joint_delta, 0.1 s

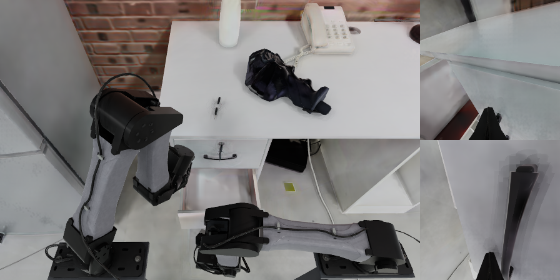R joints 83 182 81 14 56 -6, 174 -25 58, 82 -10 -56, 56 -1 83, 0. L joints -38 127 24 62 -21 -103, 318 129 294, 77 -16 -62, 58 -22 78, 0. Camera -126 58 1002, 60 -1 -80, -1 -100 1

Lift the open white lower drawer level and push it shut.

R506501516482504507500
